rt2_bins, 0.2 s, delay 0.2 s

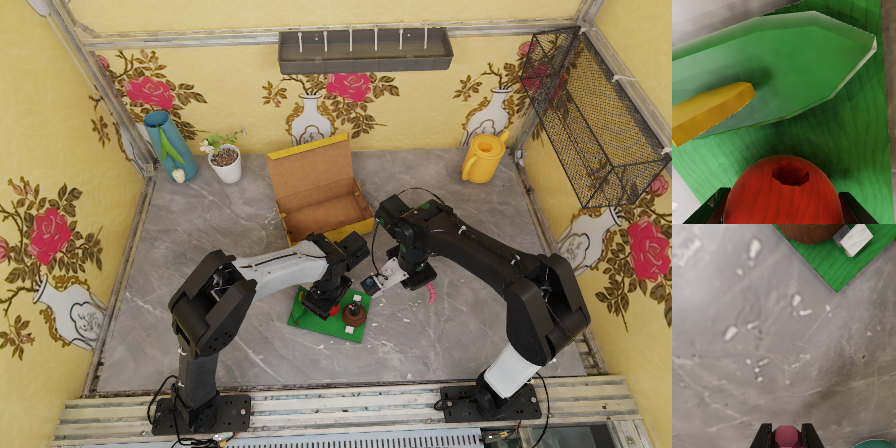R 250 -147 104, -2 -1 -100, 90 44 -2, 15. L 230 33 32, -1 1 -100, 81 -59 -1, 57. Camera -122 11 919, 55 0 -84, -3 -100 -2

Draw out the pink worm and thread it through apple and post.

0 128 128 128 128 128 128 255 128 128 127 128 128 128 47
